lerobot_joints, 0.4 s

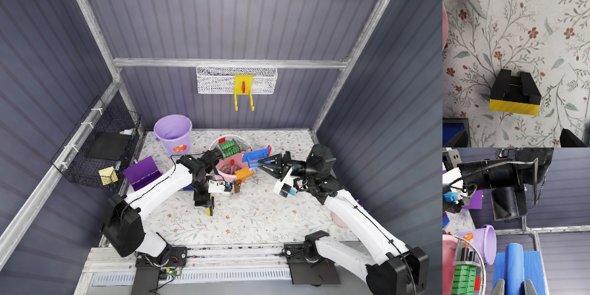R joints 17 57 45 7 -64 -90, 225 -84 348, 19 98 -3, 8 1 100, 16. L joints -40 83 69 -69 8 52, 197 117 152, 0 -18 -98, -100 2 -1, 77. Camera -141 71 878, 64 -2 -76, -2 -100 1
{"right_j1.pos": 16.6, "right_j2.pos": 56.6, "right_j3.pos": 44.7, "right_j4.pos": 7.1, "right_j5.pos": -63.5, "right_j6.pos": -89.8, "right_grip.pos": 17, "left_j1.pos": -39.6, "left_j2.pos": 83.0, "left_j3.pos": 68.8, "left_j4.pos": -68.7, "left_j5.pos": 8.2, "left_j6.pos": 51.7, "left_grip.pos": 83}

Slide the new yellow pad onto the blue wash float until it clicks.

{"right_j1.pos": 16.6, "right_j2.pos": 56.6, "right_j3.pos": 44.7, "right_j4.pos": 7.1, "right_j5.pos": -63.5, "right_j6.pos": -89.8, "right_grip.pos": 0, "left_j1.pos": -39.2, "left_j2.pos": 85.8, "left_j3.pos": 63.4, "left_j4.pos": -62.6, "left_j5.pos": 8.7, "left_j6.pos": 60.4, "left_grip.pos": 84}
